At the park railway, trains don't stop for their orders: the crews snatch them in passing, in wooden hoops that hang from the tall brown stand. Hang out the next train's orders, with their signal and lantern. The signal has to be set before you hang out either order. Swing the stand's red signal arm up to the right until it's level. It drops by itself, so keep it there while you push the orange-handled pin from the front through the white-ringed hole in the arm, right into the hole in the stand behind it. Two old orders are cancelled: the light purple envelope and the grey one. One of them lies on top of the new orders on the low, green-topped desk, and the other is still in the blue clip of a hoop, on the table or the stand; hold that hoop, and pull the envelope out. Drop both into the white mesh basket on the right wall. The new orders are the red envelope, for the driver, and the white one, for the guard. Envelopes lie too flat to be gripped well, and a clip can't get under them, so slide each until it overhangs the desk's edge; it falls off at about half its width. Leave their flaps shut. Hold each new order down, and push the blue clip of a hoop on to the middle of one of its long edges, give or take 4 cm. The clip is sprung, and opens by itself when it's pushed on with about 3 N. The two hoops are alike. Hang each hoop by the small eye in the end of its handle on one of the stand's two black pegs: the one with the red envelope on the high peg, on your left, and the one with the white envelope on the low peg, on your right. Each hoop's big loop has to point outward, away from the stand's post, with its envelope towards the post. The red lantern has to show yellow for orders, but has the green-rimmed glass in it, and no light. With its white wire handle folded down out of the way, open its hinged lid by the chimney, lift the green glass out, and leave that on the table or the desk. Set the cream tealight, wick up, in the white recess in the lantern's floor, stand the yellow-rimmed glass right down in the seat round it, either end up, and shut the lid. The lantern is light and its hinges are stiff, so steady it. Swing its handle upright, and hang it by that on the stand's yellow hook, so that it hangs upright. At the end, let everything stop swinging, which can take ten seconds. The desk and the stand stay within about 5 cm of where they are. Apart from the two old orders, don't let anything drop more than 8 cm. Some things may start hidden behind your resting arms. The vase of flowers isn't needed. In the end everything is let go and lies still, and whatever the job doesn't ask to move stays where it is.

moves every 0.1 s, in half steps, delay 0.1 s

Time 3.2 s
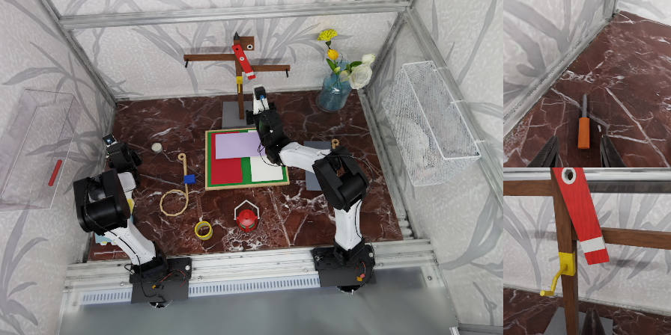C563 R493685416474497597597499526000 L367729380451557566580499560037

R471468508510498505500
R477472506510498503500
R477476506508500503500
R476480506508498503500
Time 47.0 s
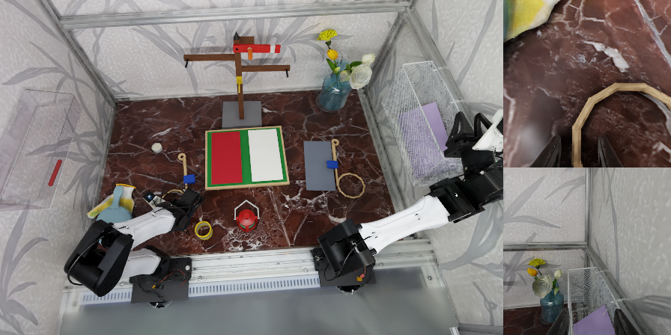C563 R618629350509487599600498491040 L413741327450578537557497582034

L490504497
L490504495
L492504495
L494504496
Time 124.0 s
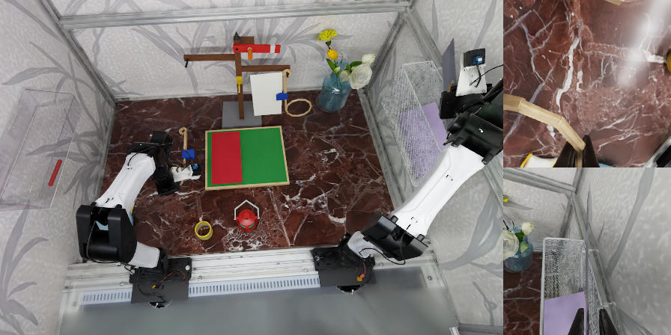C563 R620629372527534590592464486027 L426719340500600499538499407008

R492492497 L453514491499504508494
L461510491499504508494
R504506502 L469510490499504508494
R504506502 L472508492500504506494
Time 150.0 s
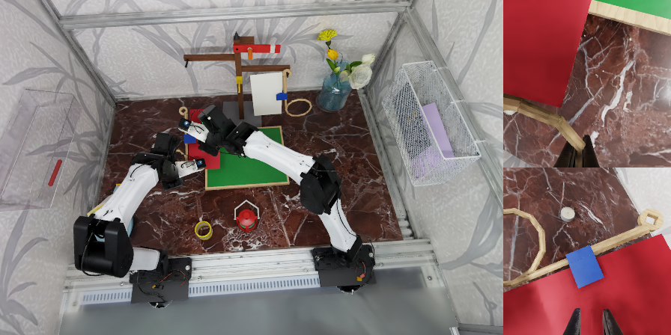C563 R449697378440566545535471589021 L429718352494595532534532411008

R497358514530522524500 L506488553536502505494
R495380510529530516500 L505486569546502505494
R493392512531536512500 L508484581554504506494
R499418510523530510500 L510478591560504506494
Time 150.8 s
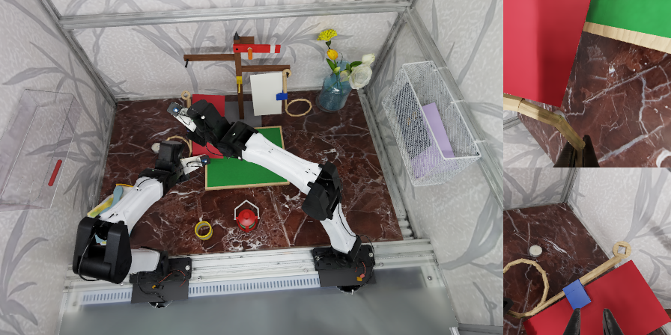C563 R446674380444547569554458573021 L431719367493575566527565429008

R505492510 L513462605568504505494
R506488506 L513456603570504505494
R502488502 L513448603574504503494
R502494500 L513442601576504503494
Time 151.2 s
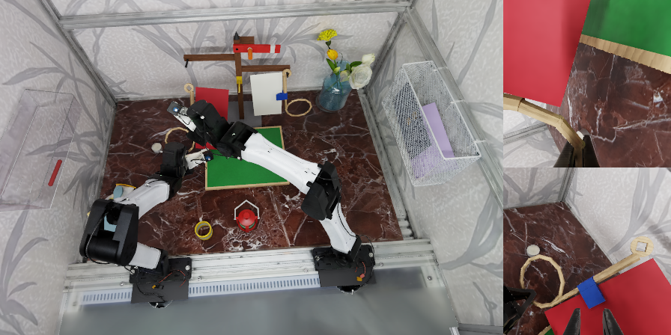C563 R446674381445547570555457572021 L432720379493556582522581446008

R502496500 L513438597576504503494
L508436589570504501494
L503432578562502500494
L500430558550502497494
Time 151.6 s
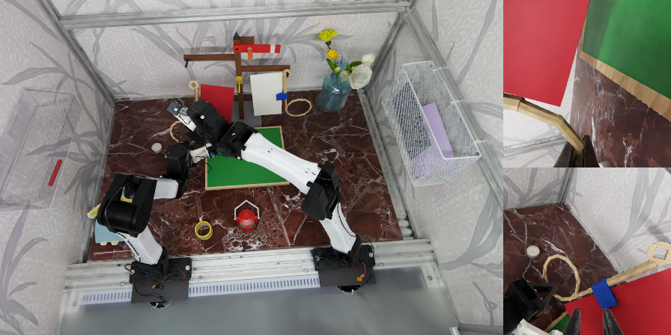C563 R446674381445546570555458572021 L434721391494535594518593467007

L494432554540500497494
L491442547530500496494
L491460543520500495494
L494474530514502495494
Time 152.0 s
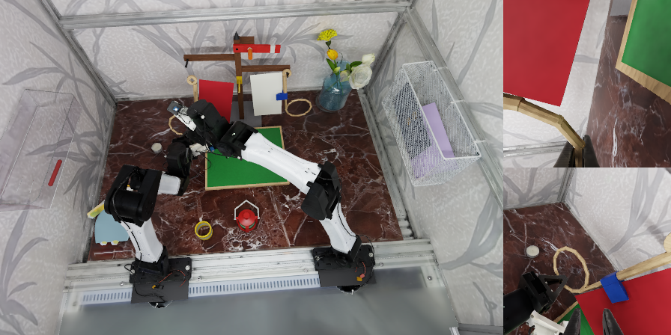C563 R446674381445546570555458572021 L434716397494522597517596480007

L494482526512502497494
L494486524510502497494
L494486528510502497494
L494484530510500497494
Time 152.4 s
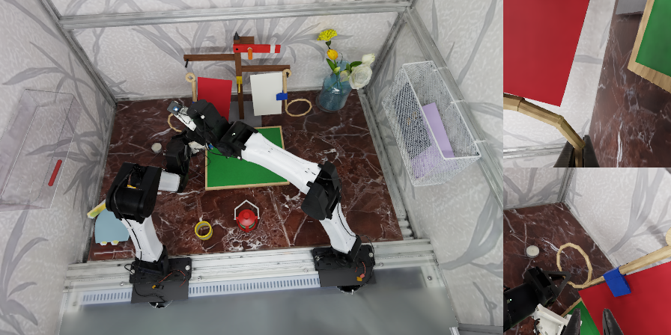C563 R446674381445546570555458572021 L432716400494520598517597481007

L494484530510500497494
L496486522508500497494
L497488516508502497494
L497490512508502497494
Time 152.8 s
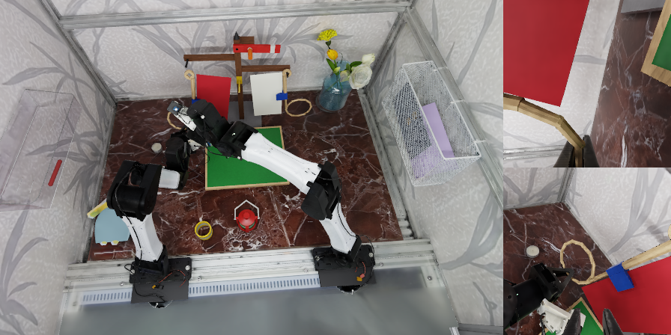C563 R446674381445546570555458572021 L432715402494519598518597482007

L497490512508502497494
L497488512508500497494
L499486512508500497494
L499486510508500497494
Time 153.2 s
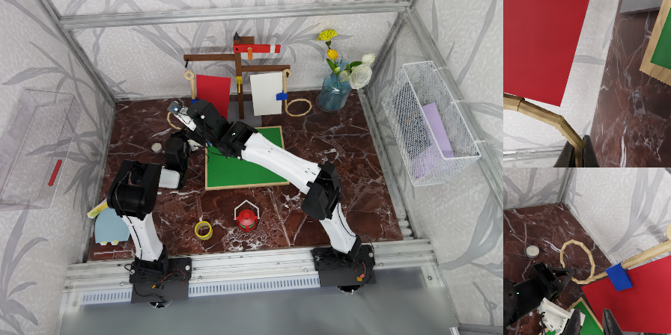C563 R446674381445546570555458572021 L432716403495519598518597482007

L500488506506500496494
L500492502
hold
hold
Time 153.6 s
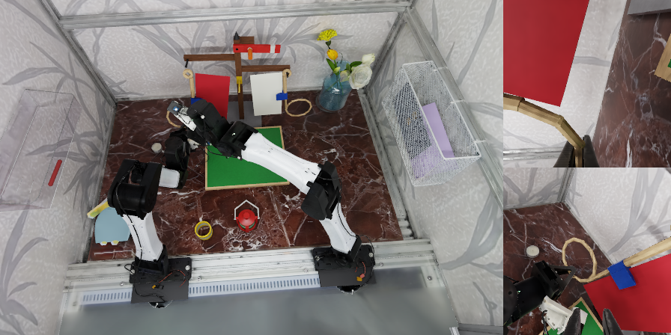C563 R446674381445546570555458572021 L432714404495516599518597485007

hold
hold
hold
hold
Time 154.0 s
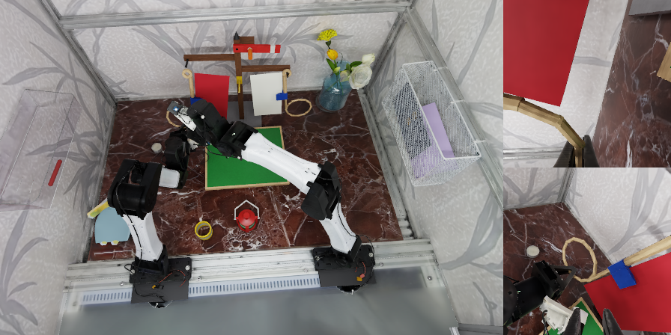C563 R446674381445547570555458572021 L432714404495516599519597485007

hold
L495502508
L491502515
L488504521
L487510519
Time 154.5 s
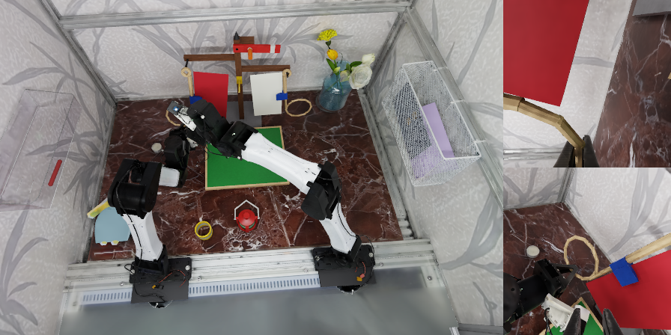C563 R446674381445547570555458572021 L431713405495514599520597487007

L493514512
L497516508494502502494
L501518508494502502494
L499518510494502504494
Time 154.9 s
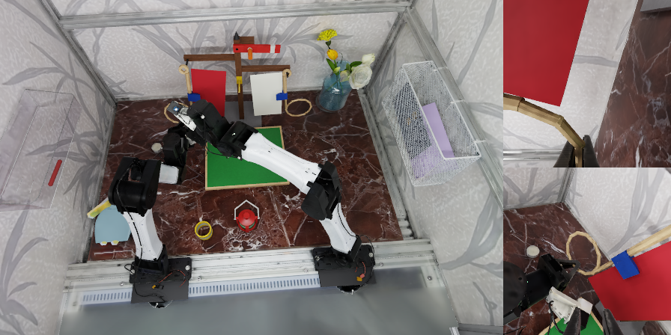C563 R446674381445546570555458572021 L430712408495513599520597488007

L499518512494500504494
L497518512494500504494
L497518512494500504494
L498518506494500504494
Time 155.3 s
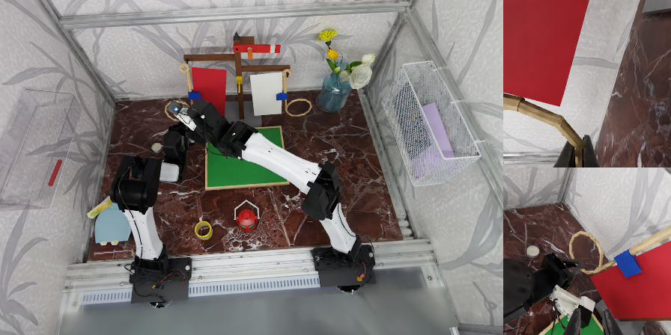C563 R446674381445546570555458572021 L430713410495513599520597488007

L498518502492500503494
L498516500494500504494
L498516500494500504494
L498514500494500504494
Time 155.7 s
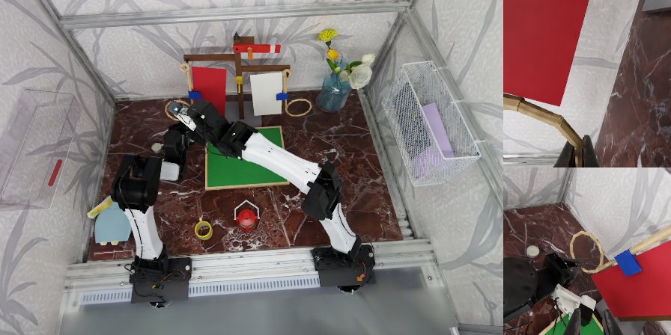C563 R446674381445546570555458572021 L430713411495514599520597488007

L498514498494500504494
L498512498
L498510498
L500506500
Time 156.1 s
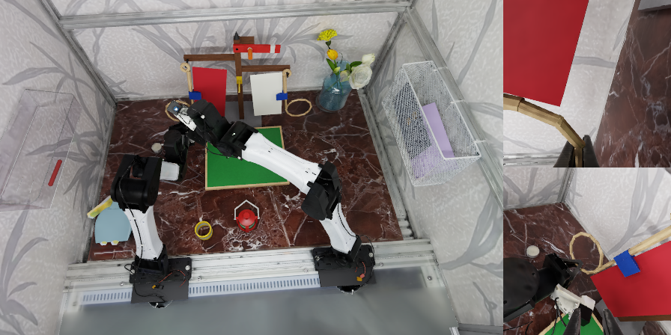C563 R446674381445546570555458572021 L430714411495515599520597486007

hold
hold
hold
hold
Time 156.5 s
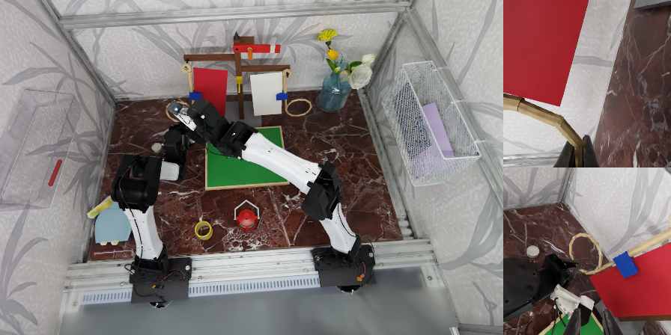C563 R446674381445546570555458572021 L430715411495516599519597485007

hold
L498500504
L497502508
L497502512
L497502514
L497500516
L499502516
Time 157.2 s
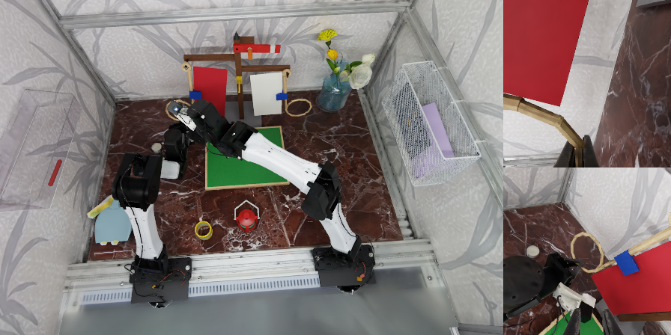C563 R446674381445546570555458572021 L429715413494516599519597485007

L499502510
L500502504
hold
hold
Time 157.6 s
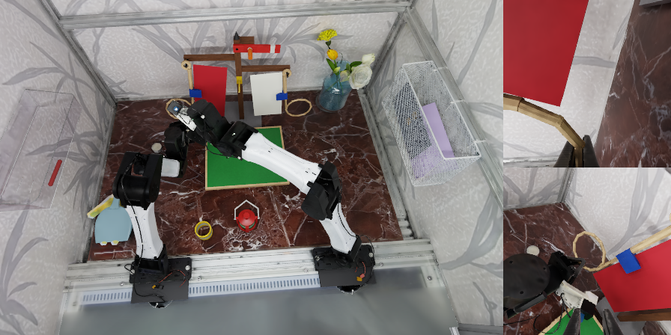C563 R446674381445546570555458572021 L429716414494516599519597485007

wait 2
R508506499500500504500 L501500508
R518510497498500506500 L501502518
R541518493497500516500 L500506522
R555514492496500526500 L500514522
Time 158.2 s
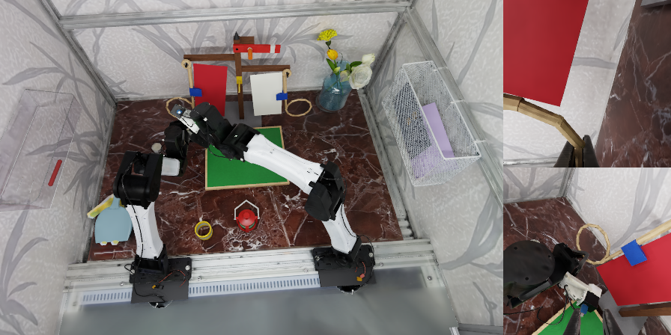C563 R449678380446549568555458573021 L429715416495516599519597486007

R542500495498500528500 L499516514
R536486499500500534500 L500512506498500500526
R536490497501498538500 L500504502500500500526
R553514488497498536500 L500500500500500500519
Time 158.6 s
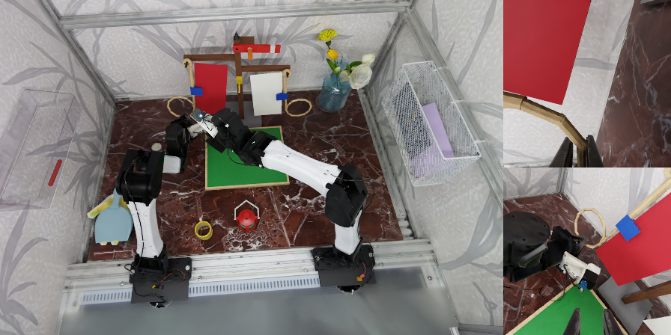C563 R460682378443547568559466573021 L429717419495516599519597485022

R530502494500498530500
R528494496500498532500 L500504498
R532496494499498536500 L500504498
R553514486495496536500 L500504498
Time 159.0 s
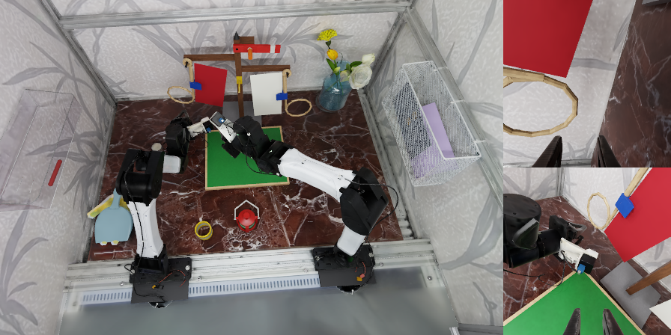C563 R470687377439542567563475573021 L429717419495516599519597485031

R533502492498496528500 L500504498
R532496496500498530500 L500504494
R537500493500496532500 L501502490
R553518484496496534500 L501502486
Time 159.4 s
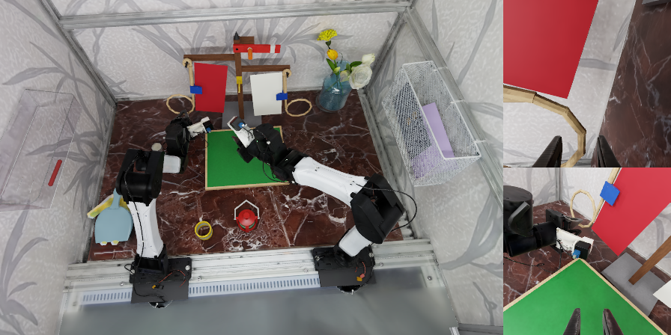C563 R479691375435537566566485573021 L429717419495516599519597485031

R535506492498496526500 L501502488
R534500496500496528500 L502496478
R539502493500496532500 L502490470
R555518484498494534500 L503486462
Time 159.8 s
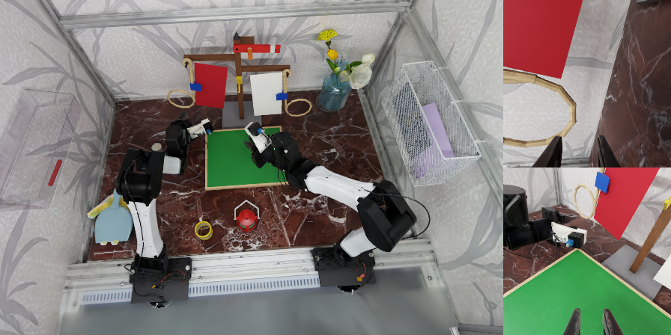C563 R489696373431532566568495573021 L429719417495518598519597483031

R537506491498496526500 L504472472
R508488497503494520500 L507456458504500498540
R486472499505494514500 L510450437502500498540
R484480497505494508500 L514450417492500499537
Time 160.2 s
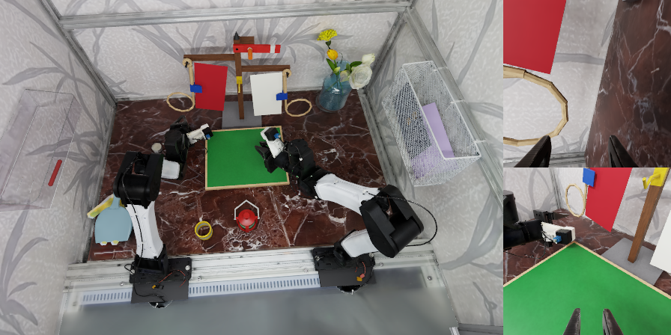C563 R497700372429527565569504573021 L428720411495520598518596481060

R488490497504496506500 L522454411482502499518
R490494499 L526466412474502500509
R492498499 L517490431474500500500
R494504498 L515510427468498500500
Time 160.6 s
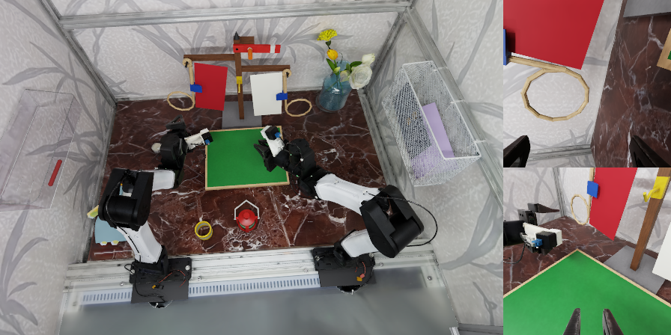C563 R496697372427522565567504574021 L432709399498523597518596478087

R494508498 L516522417460496501500
R496512500 L521516401456498501500
R500512502 L513508423468498502500
R502510502 L512518421464496501500
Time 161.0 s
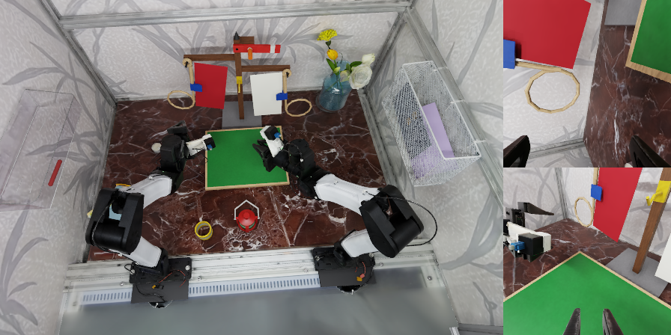C563 R495696371427521564567504575021 L436705389499535594517592466087

R502506502 L516534411458496503500
R502504500 L525528398454498505500
R502504500 L529514394456498503500
R502504500 L527514398456496505500
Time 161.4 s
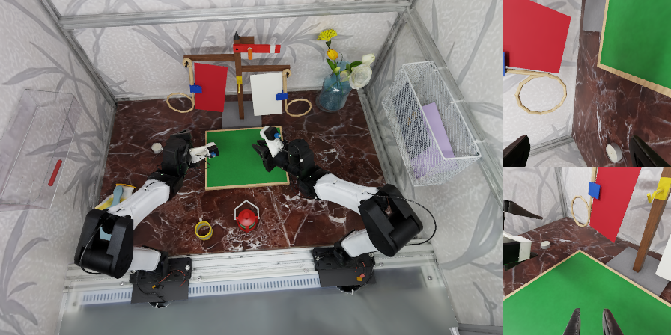C563 R495697371427522564567505575021 L440706378501549587515586451087

L527514402456494505500
L529516400454494505500
L527516398454494505500
L525514400455494507500
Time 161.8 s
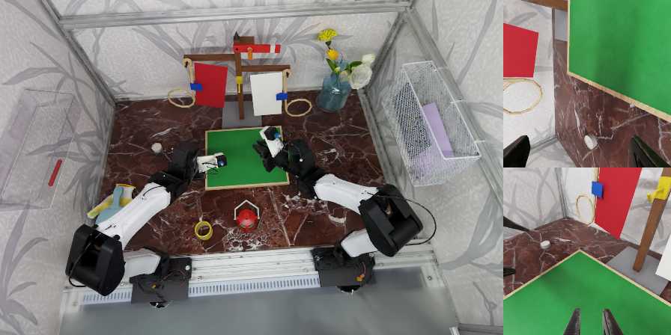C563 R495697371427522564567505575021 L448706366503565576513575436087

L525514400455494507500
L527512400457492507500
L525512401457492507500
L527518404457492509500
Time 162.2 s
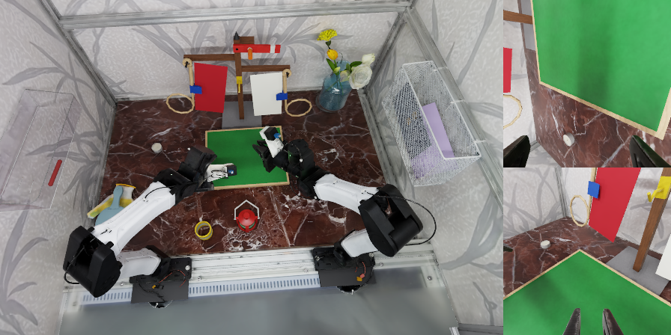C563 R495697371427522564567505574021 L457705353504578563511562423087

L527524404455492511500
L529524406455494511500
L532522408457494511500
L534522410457494509500
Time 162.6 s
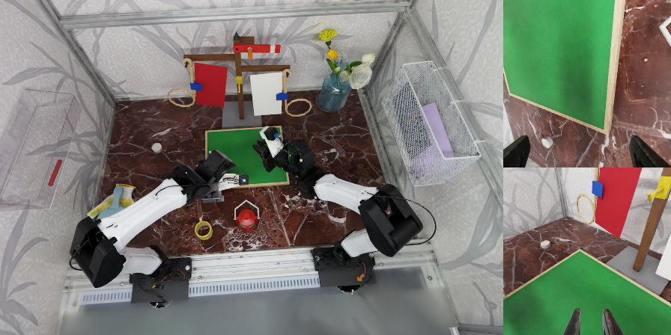C563 R495697371427522564567505574021 L466707342503588548509547412087

L538524412457496509500
L542526417457496509500
L544526419457496509500
L543524423459496509500
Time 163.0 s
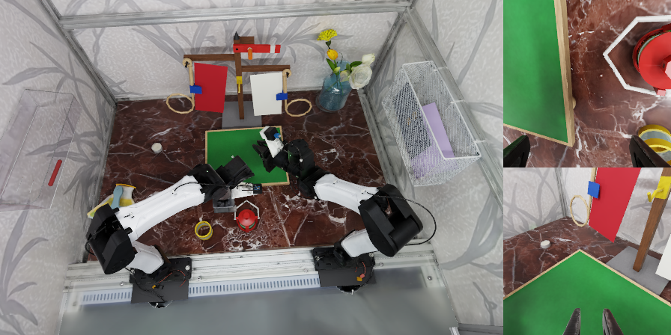C563 R495697371427522564567505574021 L476711333502595531508531405087

L527518436467496508500
L518514443471496508500
L512512449473498508500
L515510451475498508500
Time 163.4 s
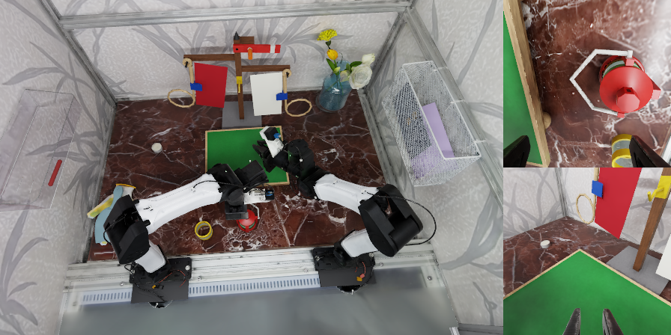C563 R495697371427522564567505574021 L484714326502598518508517402087

L511510455477500508500
L505508458481500509500
L501504462483500509500
L498504466485500509500
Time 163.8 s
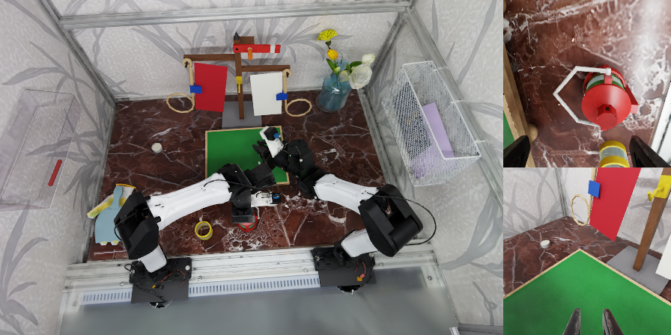C563 R495697371427522564567505574021 L489716323502599511507510401087

L496504468485500509500
L494504468485500511500
L494504468485500511500
L492502469487500511500
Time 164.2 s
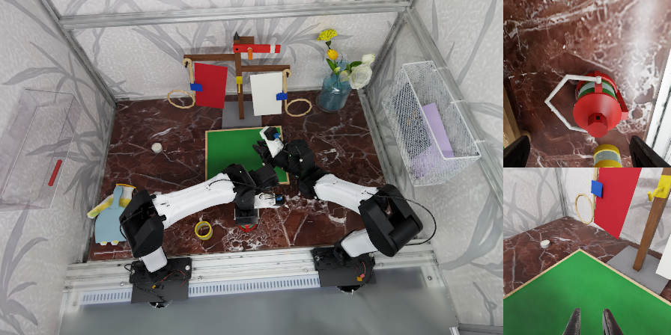C563 R495697371427522564567505574021 L492717321502600506507506400087

L486500473491500509500
L482498477491500509500
L481498479493500510500
L481498479493500510500
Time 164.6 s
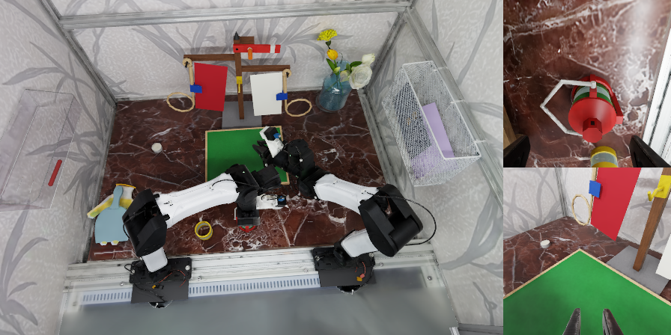C563 R495697371427522564567505574021 L493718320502600504507504400087

L481498479493500510500
L483496483493500510500
L487496487496500506500
L492498493
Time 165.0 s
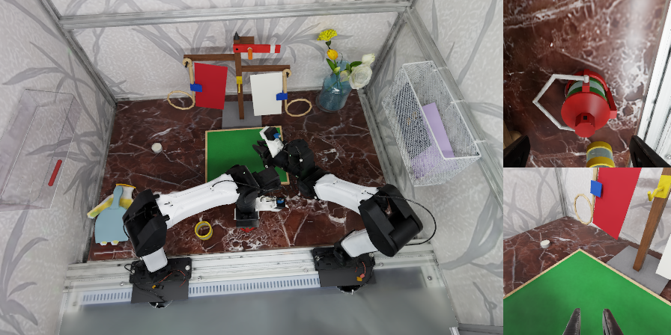C563 R495697371427522564567505574021 L491717318499600502507502400087

L496500496
hold
hold
hold
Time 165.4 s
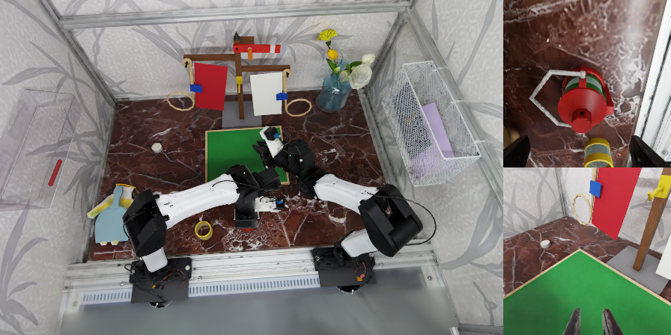C563 R495697371427522564567505574021 L490717318497600501507501400087

hold
hold
hold
hold
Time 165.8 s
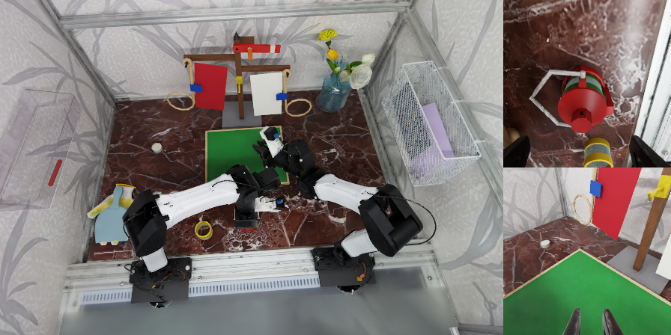C563 R495697371427522564567505574021 L490717318497600501507501400087

hold
hold
hold
hold
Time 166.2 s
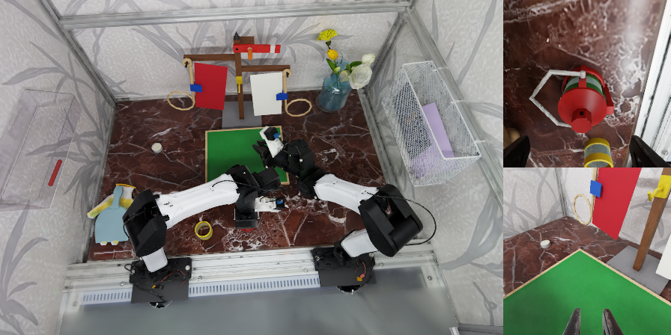C563 R495697371427522564567505574021 L490717318497600501507501400087

hold
hold
hold
hold
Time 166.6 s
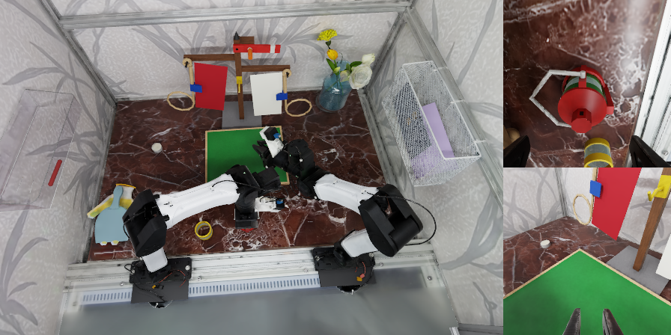C563 R495697371427522564567505574021 L490717318497600501507501400087

hold
hold
hold
hold
hold
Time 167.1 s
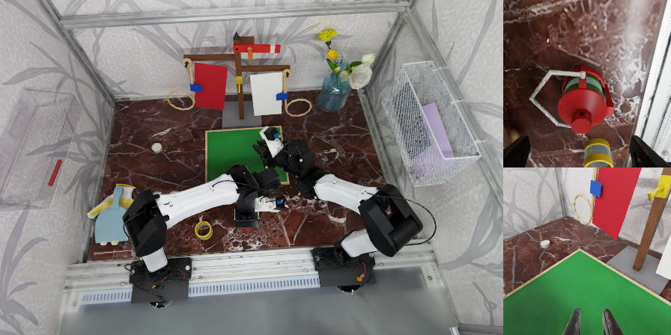C563 R495697371427522564567505574021 L490717318498600501507501400087

L500520498
L498538496500498500500
L500540496
L506534500
L512528505502496496500
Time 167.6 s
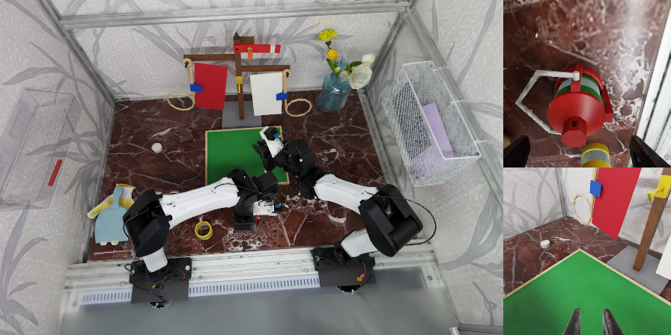C563 R495697371427522564567505574021 L489723316496600500507500400087

L508530503
L506528502
L506526500
L506524502
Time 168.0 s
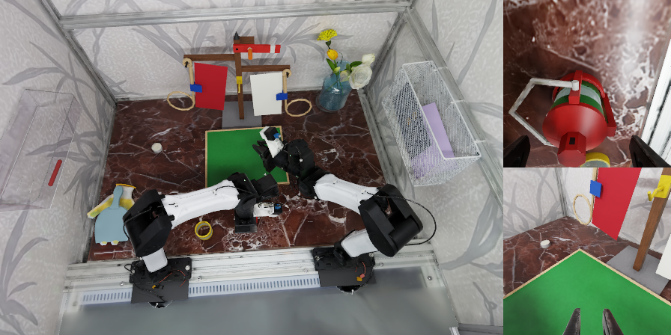C563 R495697371427522564567505574021 L490726316498600501508501400087

L504526502
L502528502
L502524502
L502520502
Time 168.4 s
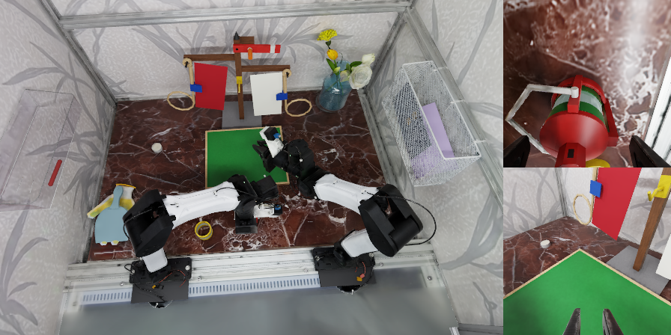C563 R495697371427522564567505574021 L490728316499600502508502400087

L502518502
L500516502
L498516500
L498514500
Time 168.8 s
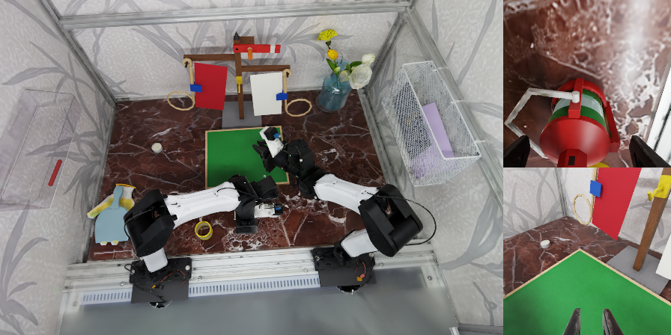C563 R495697371427522564567505574021 L491729316499600502508502400087

L498506500
hold
hold
hold
L500500500500498500469
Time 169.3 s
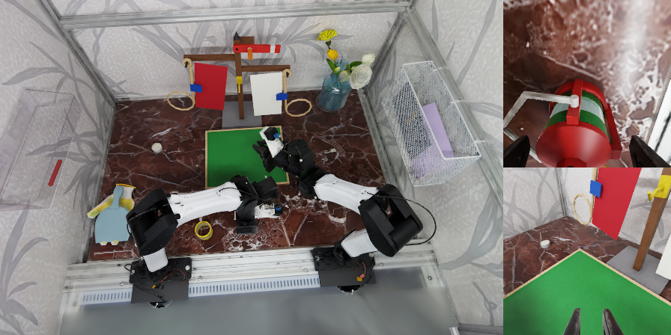C563 R495697371427522564567505574021 L490730316498600501509501400087

L500502500500498500469
L500500500500500500484
L498500500498500500492
L498500500500500500492
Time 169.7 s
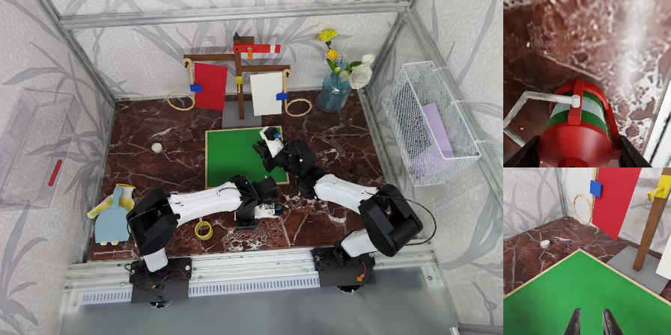C563 R495697371427522564567505574021 L490730316498600501509501400066

L500500500500500500492
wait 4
L498470500
L498440500
L498434500
L502416502500496496490
L498406498500492496490
L490412493500476496490
